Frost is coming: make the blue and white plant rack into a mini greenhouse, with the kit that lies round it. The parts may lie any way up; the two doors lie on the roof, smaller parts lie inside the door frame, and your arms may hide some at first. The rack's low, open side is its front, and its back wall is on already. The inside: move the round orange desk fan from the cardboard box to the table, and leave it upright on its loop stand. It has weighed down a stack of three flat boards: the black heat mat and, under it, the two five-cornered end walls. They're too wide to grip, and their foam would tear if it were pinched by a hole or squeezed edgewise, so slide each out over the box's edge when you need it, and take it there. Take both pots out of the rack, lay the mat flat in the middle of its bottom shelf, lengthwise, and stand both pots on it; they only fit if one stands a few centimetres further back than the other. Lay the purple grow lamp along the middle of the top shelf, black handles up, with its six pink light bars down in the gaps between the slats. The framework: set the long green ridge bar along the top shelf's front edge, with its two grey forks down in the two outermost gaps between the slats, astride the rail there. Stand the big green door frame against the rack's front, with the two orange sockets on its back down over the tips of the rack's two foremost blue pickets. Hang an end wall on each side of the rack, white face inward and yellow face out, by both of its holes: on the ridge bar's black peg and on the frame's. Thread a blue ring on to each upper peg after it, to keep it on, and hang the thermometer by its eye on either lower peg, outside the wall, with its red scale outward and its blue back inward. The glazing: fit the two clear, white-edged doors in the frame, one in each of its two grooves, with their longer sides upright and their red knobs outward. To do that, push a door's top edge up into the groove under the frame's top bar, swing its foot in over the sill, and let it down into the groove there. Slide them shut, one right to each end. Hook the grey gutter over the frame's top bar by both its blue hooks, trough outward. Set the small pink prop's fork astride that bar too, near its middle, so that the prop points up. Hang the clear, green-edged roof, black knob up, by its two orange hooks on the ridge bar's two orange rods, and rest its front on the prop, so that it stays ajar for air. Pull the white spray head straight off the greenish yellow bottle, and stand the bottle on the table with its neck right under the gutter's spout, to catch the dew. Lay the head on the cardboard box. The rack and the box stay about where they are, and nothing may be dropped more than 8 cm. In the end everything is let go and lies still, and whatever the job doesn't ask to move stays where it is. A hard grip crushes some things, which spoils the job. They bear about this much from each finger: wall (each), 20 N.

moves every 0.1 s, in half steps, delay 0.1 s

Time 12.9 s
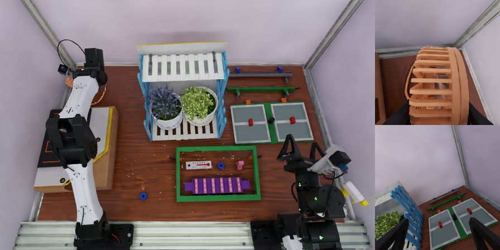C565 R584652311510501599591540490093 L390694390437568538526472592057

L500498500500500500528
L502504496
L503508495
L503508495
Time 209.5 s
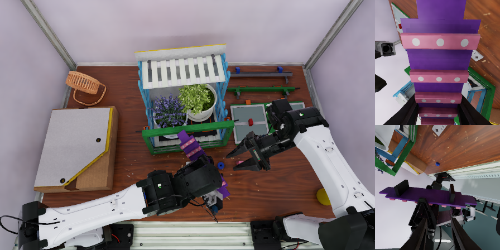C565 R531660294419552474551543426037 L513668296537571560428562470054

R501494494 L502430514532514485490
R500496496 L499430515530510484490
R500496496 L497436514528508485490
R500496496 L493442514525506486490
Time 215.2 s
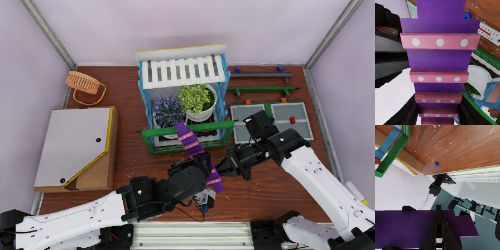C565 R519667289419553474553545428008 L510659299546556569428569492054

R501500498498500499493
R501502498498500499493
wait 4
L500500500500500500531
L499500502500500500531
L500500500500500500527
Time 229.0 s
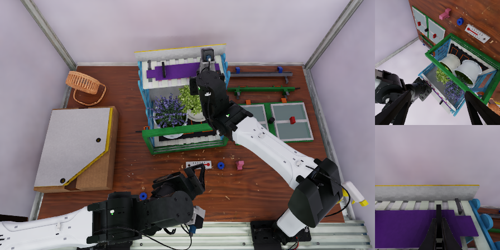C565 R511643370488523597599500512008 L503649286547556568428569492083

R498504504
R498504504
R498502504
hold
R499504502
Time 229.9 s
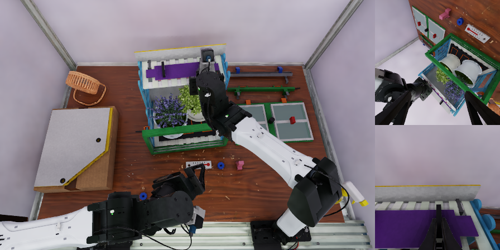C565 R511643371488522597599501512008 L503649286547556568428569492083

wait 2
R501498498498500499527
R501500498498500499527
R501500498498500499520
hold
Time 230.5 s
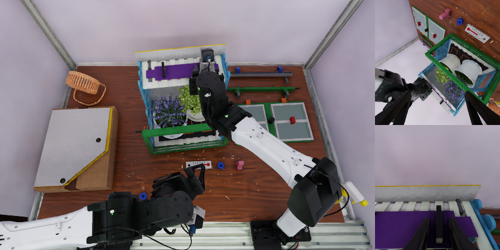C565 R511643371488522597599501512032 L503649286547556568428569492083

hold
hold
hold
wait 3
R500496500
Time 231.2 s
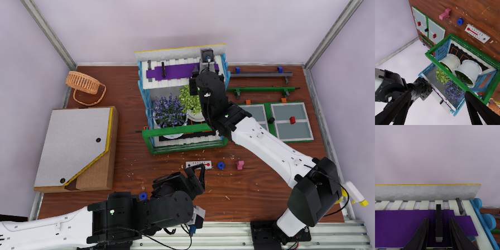C565 R511644371488523597599500512033 L503649286547556568428569492083

R500494500
R500494500
hold
hold
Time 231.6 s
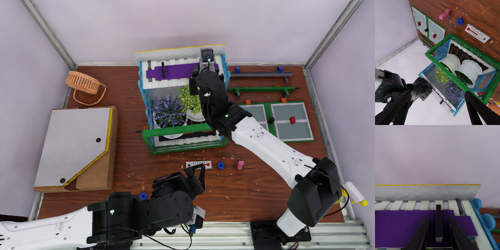C565 R511644371488523597599500512033 L503649286547556568428569492083

hold
R505488480494498495500
R510478458487498489500
R523458449485494490517
R536434444486488493517
R561436463487490496509
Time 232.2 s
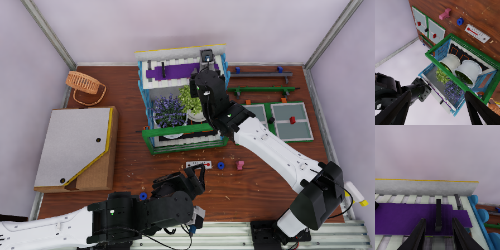C565 R512642366488530595599497514045 L503649286547556568428569492083

R575452479484490497500
R585476495482494496500
R583504503479496497500
R577516507479498498500
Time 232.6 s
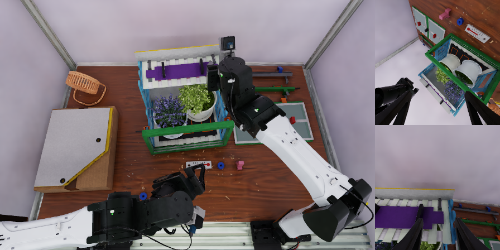C565 R524631365487534593599499514049 L503649286547556568428569492083

R576518509481500502500
R550508502487500503500
R545518500487500505500
R546528502483500503500
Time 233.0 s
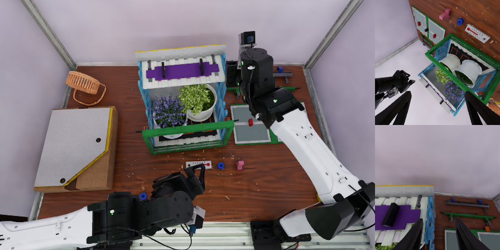C565 R537635368491543590599500510049 L503649286547556568428569492083

R557540506480500504500
R547532505485502504500
R537548502479498501500
R527568500473496500500
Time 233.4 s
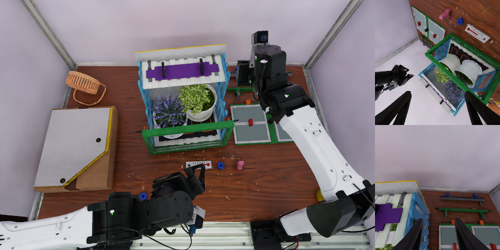C565 R547639370493549587600502507049 L503649286547556568428569492083

R533588501467494499500
R528578503472496497500
R521588502469494496500
R514596498466490497500
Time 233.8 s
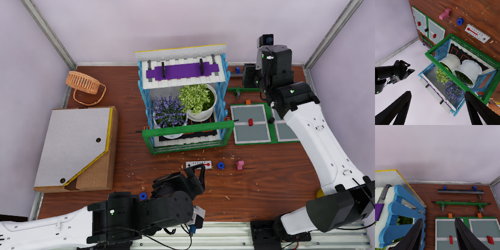C565 R552645370493557582600503506049 L503649286547556568428569492083

R516602499464490496500
R517610506462492497500
R514610512462494495500
R509604513466494497500
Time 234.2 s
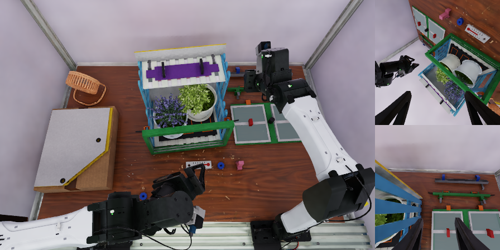C565 R555659371493570571600503507049 L503649286547556568428569492083

R505600521470496497500
R505598525475498497500
R504594533477500497500
R500598531479502498500
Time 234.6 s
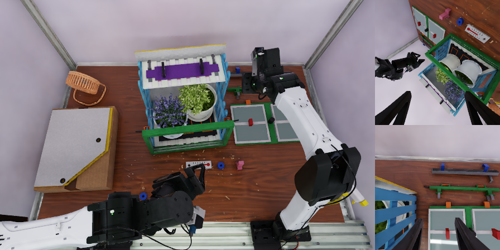C565 R556673375495579561600502506049 L503649286547556568428569492083

R497598532480504499500
R496596527481504497500
R497572521487502500500
R497562516489502499500
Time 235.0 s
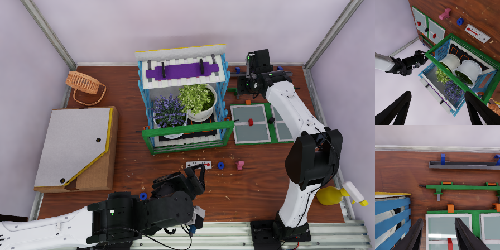C565 R556687381497585553600502504049 L503649286547556568428569492083

R496554513491502500500
R495552515492502498500
R494554513492502498500
R496552509492502498500
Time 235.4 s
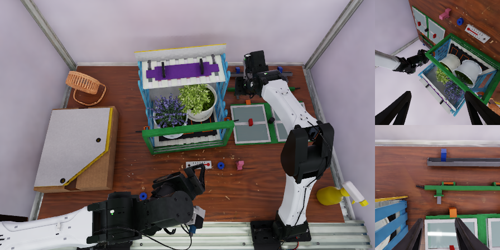C565 R556693383497587550600502503049 L503649286547556568428569492083

R498542508494502499500
R500536509
R500534509495500497500
R498538508495500497500
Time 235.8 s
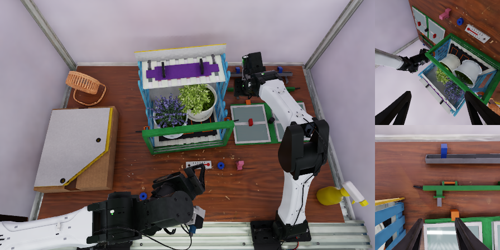C565 R555697384498588548600502502049 L503649286547556568428569492083

R499540506493500496500
R500538500493500496500
R501532498495500497500
R502526496
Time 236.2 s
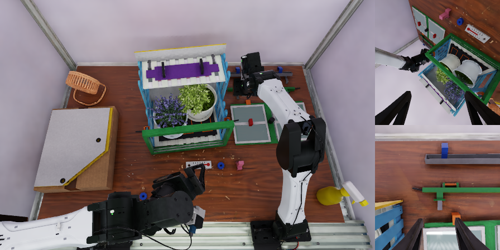C565 R555699385498588548600502502049 L503649286547556568428569492083

R502524496
R502524496
R502524496
R502524496
R500522496
R500516496
R500508496
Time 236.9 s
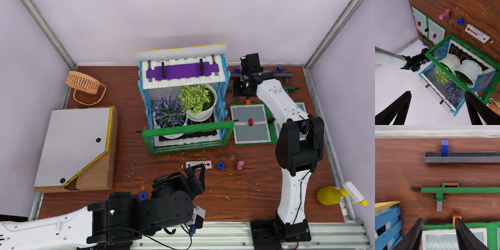C565 R555701385498588547600501501049 L503649286547556568428569492083

R500506496
R500506496
R500504496
hold
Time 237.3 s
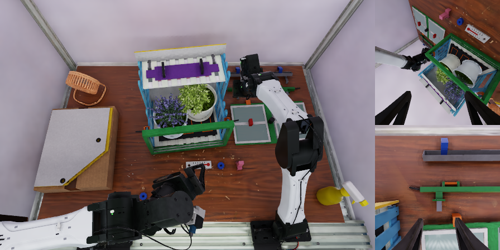C565 R555702385499589546600501501049 L503649286547556568428569492083

hold
hold
R502518514502502501500
R505534527504502502500
R506538529
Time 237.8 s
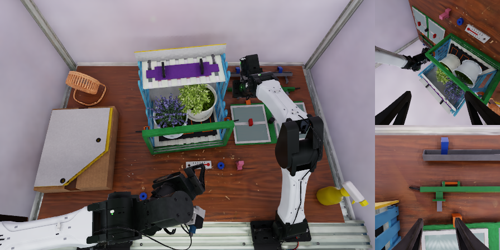C565 R555703386499589546600501501049 L503649286547556568428569492083

R507540526
R505526522
R504516524504502502500
R504514520
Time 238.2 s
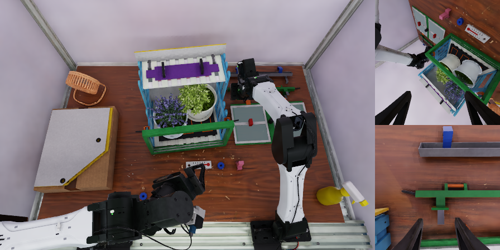C565 R555711387499589545600501501049 L503649286547556568428569492083

R505516516
R506508519
R505502521
R505504521504502502500
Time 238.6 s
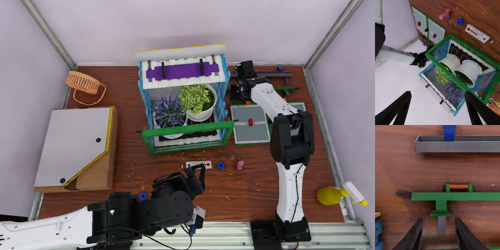C565 R555715388499590544600500501049 L503649286547556568428569492083

R505506521
R506504519
R506494519
R507490517
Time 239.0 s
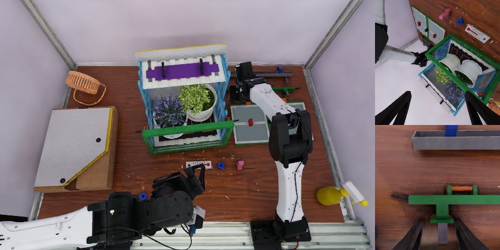C565 R555717389499590544600500501049 L503649286547556568428569492083

R507490517
R507490517
R508490515
R507490512
R504492506
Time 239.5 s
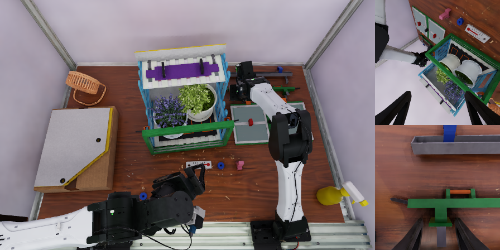C565 R555717390499589545600500501049 L503649286547556568428569492083

R498496504
hold
hold
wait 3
R498500499499498502460
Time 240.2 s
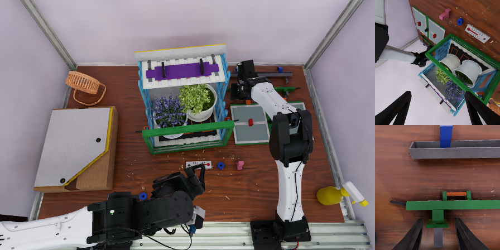C565 R556716391499589546600501500049 L503649286547556568428569492083

R498500499499500502460
R498500499500500500469
R500500500498500499473
R500500500498500499473
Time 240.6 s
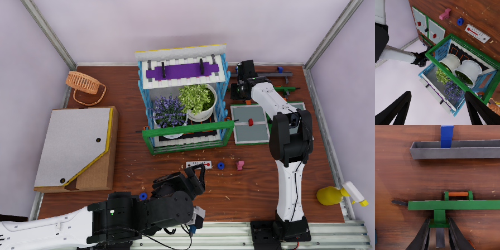C565 R556716391499589546600501500027 L503649286547556568428569492083

R501500498498500499473
hold
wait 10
R504480482492500498490
R508460466484500497490
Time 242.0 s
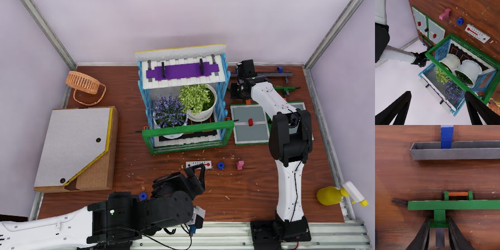C565 R556716391499589545600501500027 L503649286547556568428569492083

R512420466486500497490
R514382476492500498490
R513364500506500501490
R514356518517500502490
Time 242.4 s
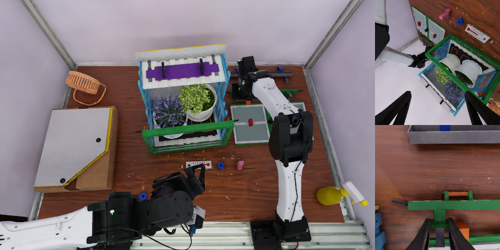C565 R556711386500594535600500501027 L503649286547556568428569492083

R515362523523500503490
R514368525524500501490
R511396519520498501490
R507418517518498500490
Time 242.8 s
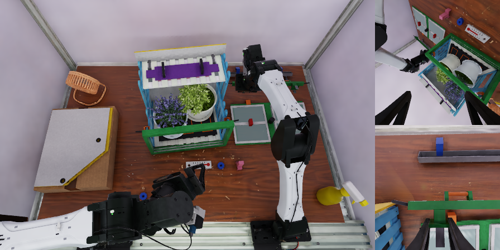C565 R558698388499592538600501500027 L503649286547556568428569492083

R505438512516498499490
R505446512515498501490
R506444514516498499490
R506444514516498499490
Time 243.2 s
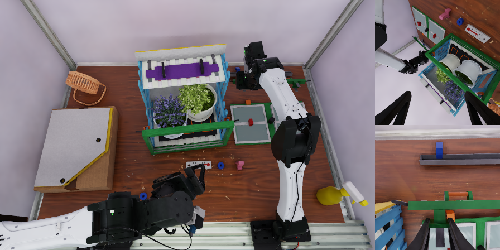C565 R558696388499592538600501500027 L503649286547556568428569492083

R506446514516500499490
R505456513513500500490
R503474513511500501490
R501492512507500499490
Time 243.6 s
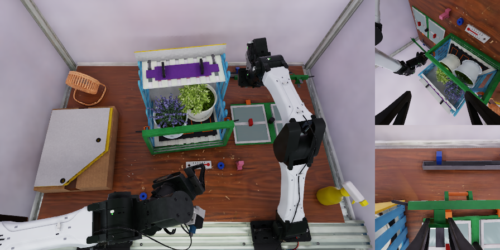C565 R558690388498591542600502501027 L503649286547556568428569492083

R500504509
R500508504
R502510501
R501510498
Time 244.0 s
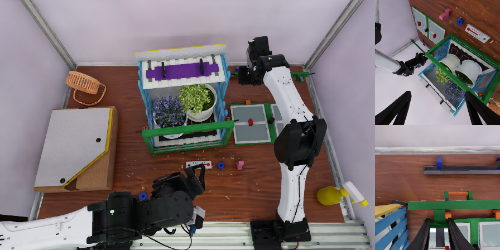C565 R558688390498589546600502501027 L503649286547556568428569492083

R501512498
R502512496
R500512496
R500510496
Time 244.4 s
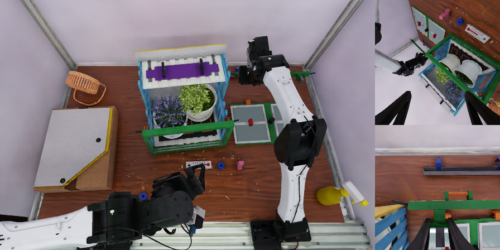C565 R559688390498589546600501501027 L503649286547556568428569492083

R499508497
R499506497
R498504499
hold
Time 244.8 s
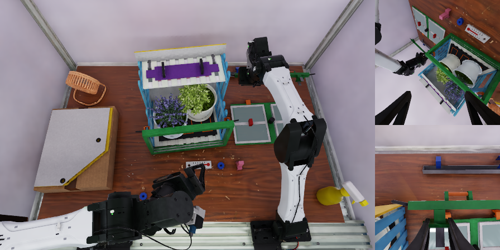C565 R559689390499589546600501501027 L503649286547556568428569492083

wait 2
R501484485496506507490 L501494503497494487500
R503466468495510515490 L504490506492490476500
R503450453494514521490 L506484505489486463500
R505432440495516529490 L506484505487484458500
R508416435498518530490 L503488504487484458500
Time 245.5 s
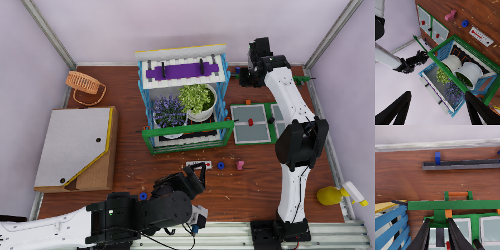C565 R559687386497590543600505497027 L504648286550553568435575489083

R506410434498518530490 L503492504486484460500
R502414432499516529490 L500494504486486460500
R497442447497512523490 L500496504488488470500
R493450441495510524490 L500494504488488470500
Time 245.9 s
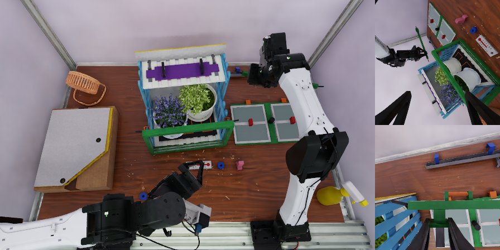C565 R561673378490588546598516489027 L504647286554548569450584481083

R490448439496512527490 L500494504489488468500
R490440430496512531490 L497496505488488465500
R492444445497510525490 L496496504490490471500
R485436446500508527490 L497492505488490470500
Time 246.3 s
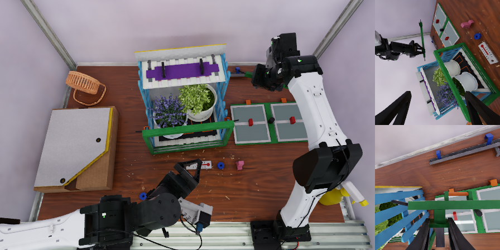C565 R561665371484587546595526484027 L504646286557544569461589475083

R479438443499508529490 L499492506487490467500
R475434434497508532490 L497496505486488464500
R479446443497506528490 L497498505489490472500
R473446442498504530490 L499494506488490470500
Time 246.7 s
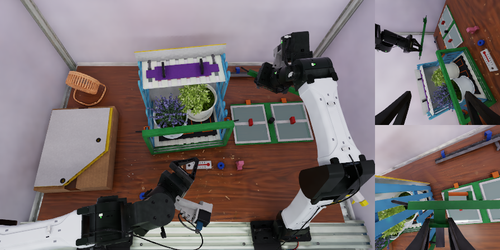C565 R560655364478584550592535481027 L504646286559541570474591469083

R467450441496504531490 L499492506489490468500
R459446433494502535490 L496494507486490464500
R463452444496502531490 L496494507488490470500
R460450440495500533490 L496492507488490470500
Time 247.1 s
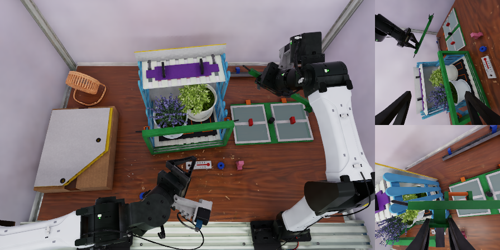C565 R557646356470580552586546479027 L503645287561537570486592464083

R456450436493498537490 L497492505487492467500
R448446430492496539490 L497494505486490464500
R452456439492496534490 L497494505488492470500
R450456435491492536490 L497492505488492470500
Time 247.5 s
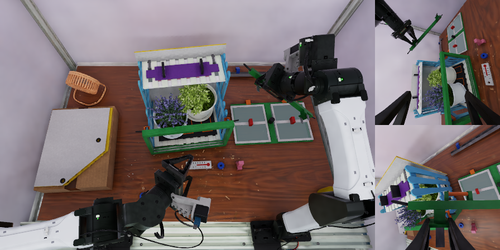C565 R553638349460575553579557478027 L503645287563532571499591459083

R447458431489492537490 L496492507487492467500
R441456426487490540490 L494494508485490463500
R450464439489490532490 L496492507488492470500
R449464437487488536490 L497490505487492467500
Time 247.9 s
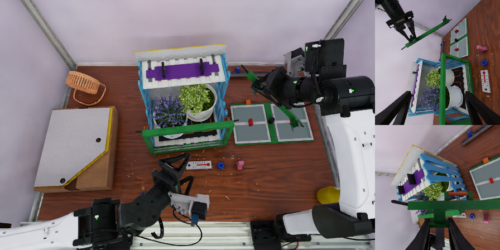C565 R547631340449570551571567479027 L503644287564528571512588454083

R446466433486484538490 L497490505486492464500
R443466430483484539490 L495492506485492463500
R435462419482478540490 L494490508485492459500
R432458415481474542490 L494488508482492455500
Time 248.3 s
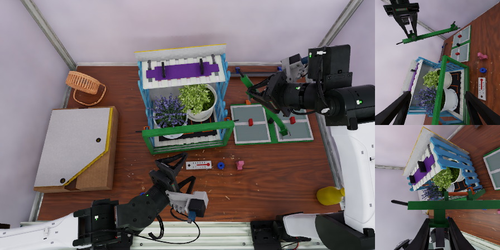C565 R542626332438564546562575479027 L502643287565524572525583450083

R440468428481476538490 L494490508485494459500
R438470427481470539490 L494486508484494456500
R433470424481466539490 L494484508481492453500
R443474439486470533490 L495486506484494461500
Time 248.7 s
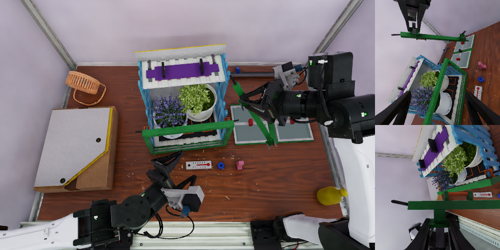C565 R534622323425556536553583480027 L502642288566518573540573445083

R438466440489464535490 L495486506483494458500
R434460443493460537490 L492486507483494454500
R425458439496452540490 L489486508479494447500
R422458437498448541490 L488484510479494443500
